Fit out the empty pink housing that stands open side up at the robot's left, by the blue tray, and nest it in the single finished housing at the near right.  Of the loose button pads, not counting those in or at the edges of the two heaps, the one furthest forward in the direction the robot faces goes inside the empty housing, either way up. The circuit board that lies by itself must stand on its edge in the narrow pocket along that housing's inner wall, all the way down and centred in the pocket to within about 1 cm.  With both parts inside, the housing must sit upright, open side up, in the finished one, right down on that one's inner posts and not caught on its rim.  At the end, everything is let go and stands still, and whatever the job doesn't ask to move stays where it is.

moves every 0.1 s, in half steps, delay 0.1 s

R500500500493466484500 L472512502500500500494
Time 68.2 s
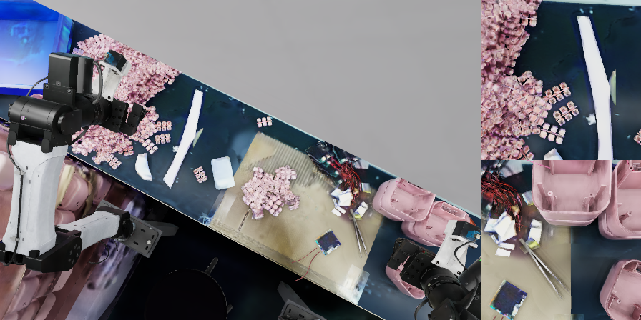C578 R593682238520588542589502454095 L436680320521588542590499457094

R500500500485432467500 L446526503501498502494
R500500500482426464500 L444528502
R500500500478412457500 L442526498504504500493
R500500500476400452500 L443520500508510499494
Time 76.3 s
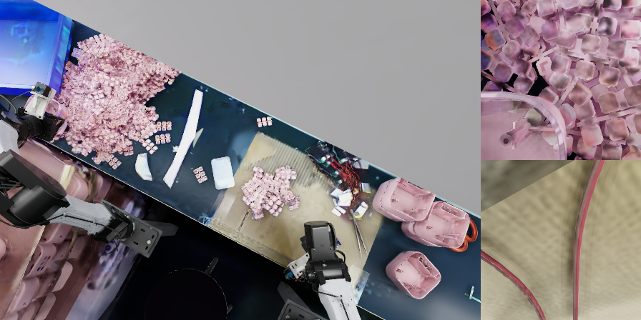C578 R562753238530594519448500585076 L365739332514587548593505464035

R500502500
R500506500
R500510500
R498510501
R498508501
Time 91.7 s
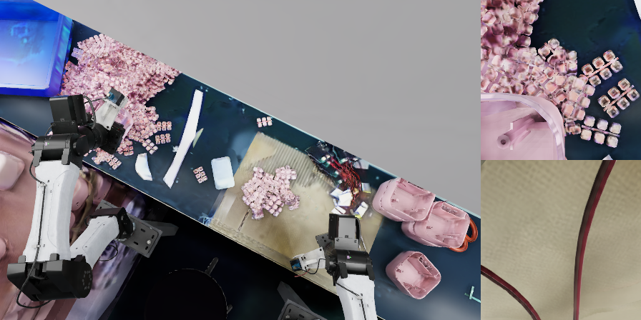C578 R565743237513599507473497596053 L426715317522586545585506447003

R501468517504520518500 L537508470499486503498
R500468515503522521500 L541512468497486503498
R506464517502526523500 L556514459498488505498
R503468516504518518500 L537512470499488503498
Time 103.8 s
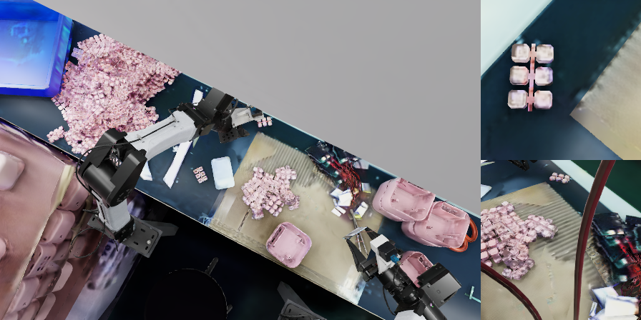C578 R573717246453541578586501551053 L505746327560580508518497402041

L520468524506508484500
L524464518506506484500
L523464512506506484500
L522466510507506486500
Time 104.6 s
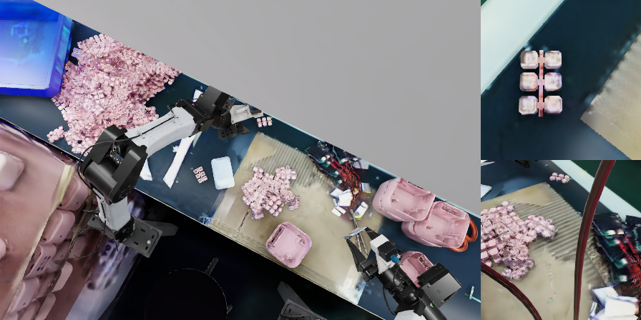C578 R573717246453541578586501551053 L507745329563577507515497401041

L508482507504500494500
L502490504
L501494502
L501494502
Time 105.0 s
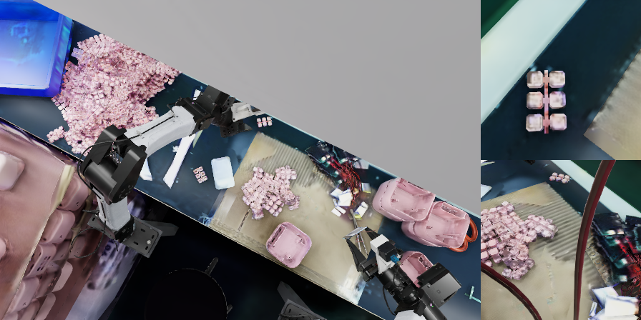C578 R573717246453541578586501551053 L508743329565576508514498401041

L500494500
L498494501
L500494500
L500494500
L500496500
L500496500
L500496500
L498496501
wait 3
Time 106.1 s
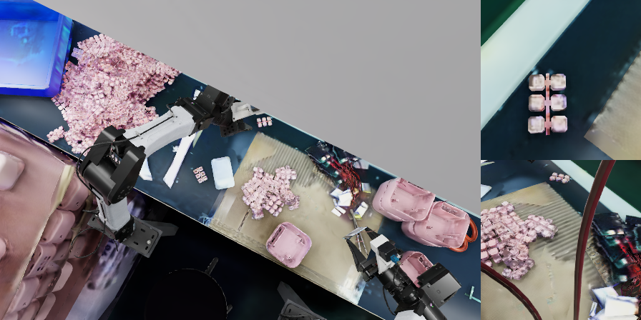C578 R573717246453541578586501551053 L508742330565575508514498401041

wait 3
L523516507
L542528514500498500500
L553536520
L545548512
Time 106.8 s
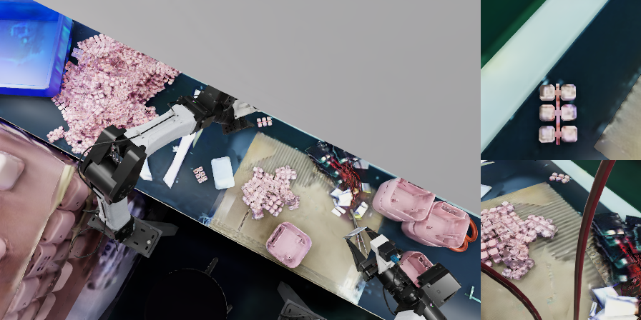C578 R573717246453541578586501551053 L512741333566574511516500401041

L533556505495498502500
L526552504495498502500
L525546506
L524544504
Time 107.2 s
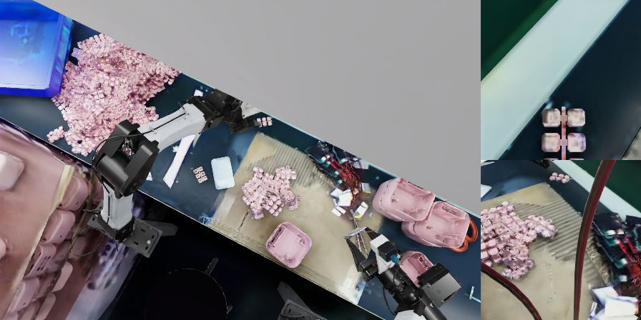C578 R573717246453541578586501551053 L515746334566575510517499402041

L521542502
L515542500
L513544499
L510546498
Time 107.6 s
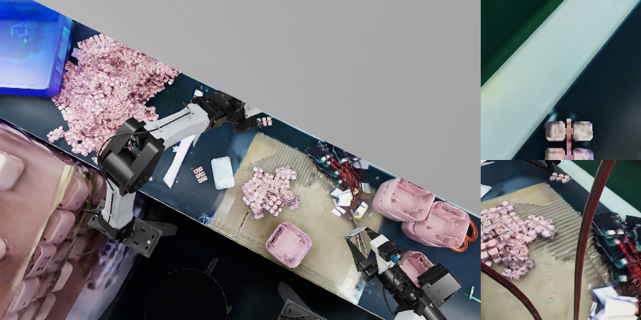C578 R573717246453541578586501551053 L517749335566574511518499402041

L509546496
L508540494
L506536493
L505534491
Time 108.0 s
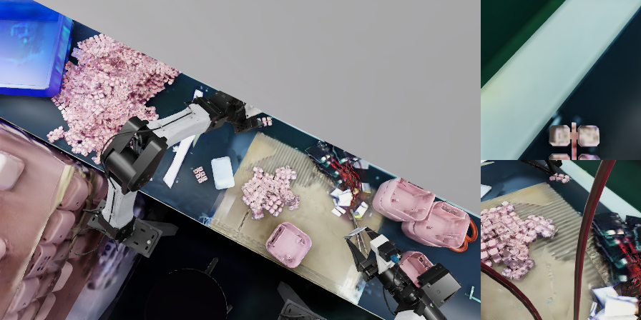C578 R573717246453541578586501551053 L518750335566574511518499402041

L505536491
L505536491
L502532490
L500518496
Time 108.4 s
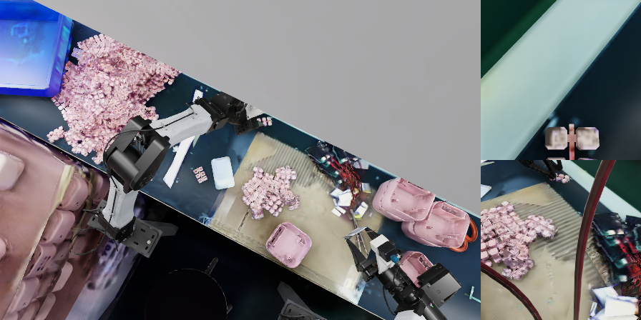C578 R573717246453541578586501551053 L518753335566575510517499401041

L498512496
L498510496
L498510496
L498510495
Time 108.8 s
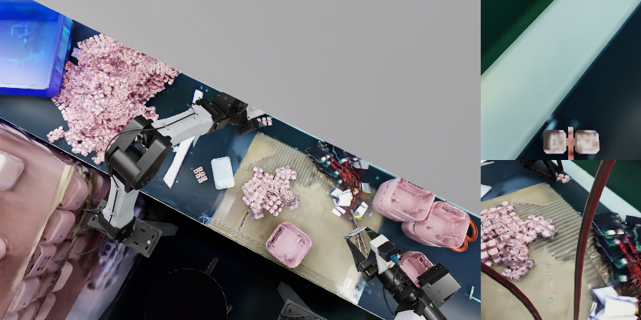C578 R573717246453541578586501551053 L519753335566574511517499401041

L496510495
L496510495
L496510495
L496508491497500503495
L494506487497500503495
L493506485497500503492
L493506485496500502492
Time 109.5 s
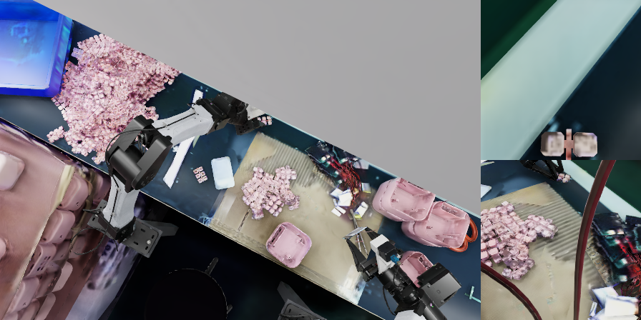C578 R573717246453541578586501551053 L519753335566574511517499401034

L492506486496500502492
L492506486496500502492
L490506487496500502492
L490506487497500503492
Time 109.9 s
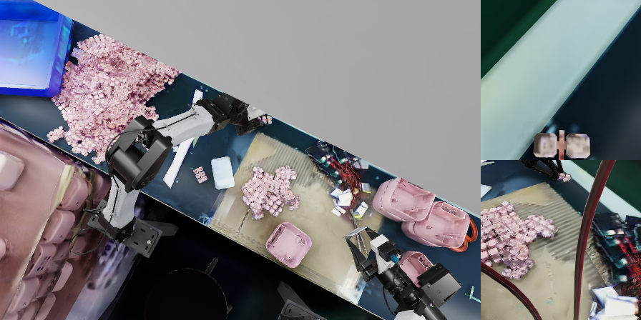C578 R573717246453541578586501551053 L519753335566574511517500401028

L490506487495500504495
L490506487495500504506
L490506487
L490506487
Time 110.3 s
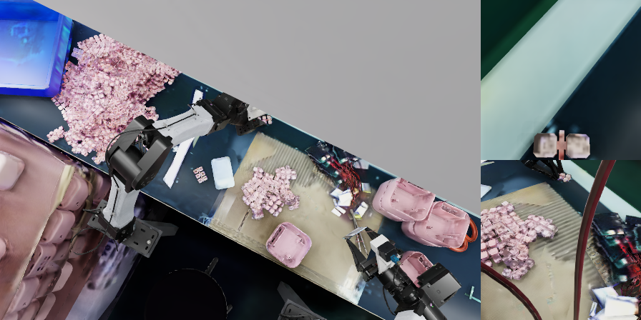C578 R573717246453541578586501551053 L519753335567574511517500401028

L490506487
L490506487495500504500
L490506487495500504500
L490506487495500504500
L490506487495500504500
L490506487495500504500
L493466479494498505500
L493424470493496508500
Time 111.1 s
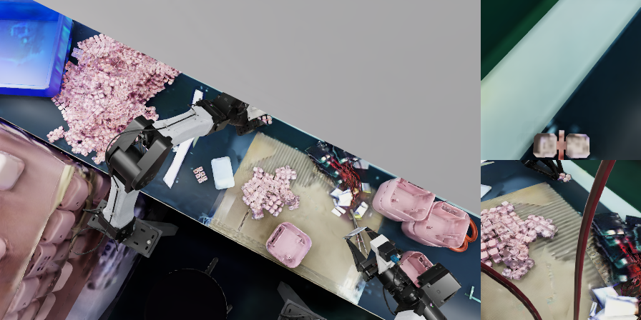C578 R573717246453541578586501551053 L519753335567574512518500402028

L500402436487486515500
L512386415486478517500
L524384419489472514500
L523392430492468510500
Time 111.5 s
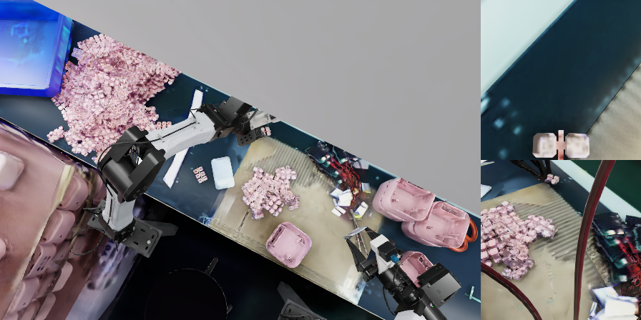C578 R573717246453541578586501551053 L520745319556583506523491403028

L514408448492466510500
L507416453492464512500
L511412451492464512500
L514408450493466510500
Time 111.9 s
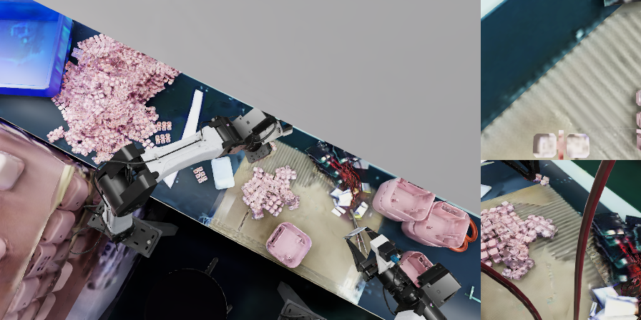C578 R573717246453541578586501551053 L522739307545589506536488408028

L515406445494468507500
L511410442494468507500
L508416441494468507500
L510422436494470505500
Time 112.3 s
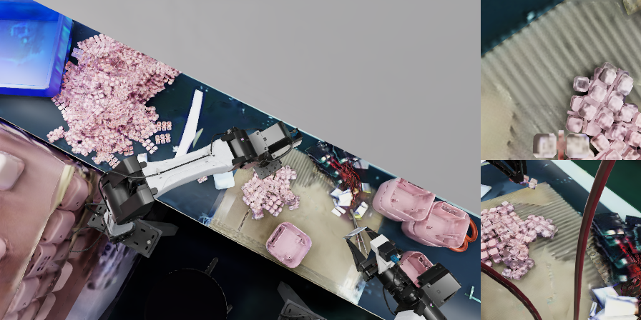C578 R573717246453541578586501551053 L524732294536593505548486413028

L511432433494470505500
L512444435494470507500
L513454432494472507500
L515468432494474507500
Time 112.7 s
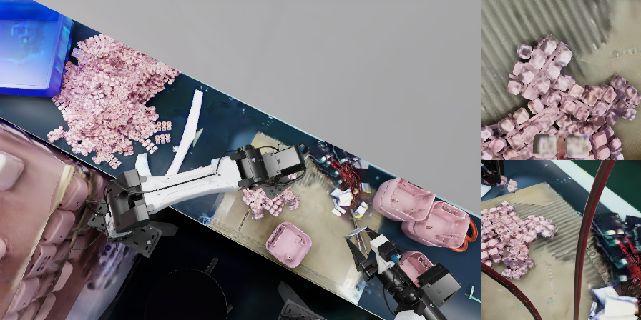C578 R573717246453541578586501551053 L527725280531595504557485419028

L511482433493474510500
L513488432493476510500
L518484433494476507500
L518482433495476504500
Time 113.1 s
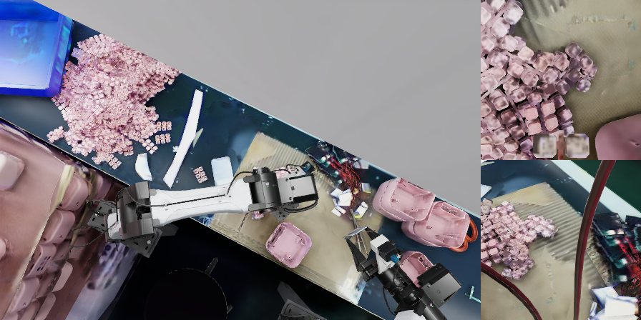C578 R573717246453541578586501551053 L529726266523597502564486425028

L519480430495476504500
L519480432496476506500
L517482437496476506500
L512484459497480503500
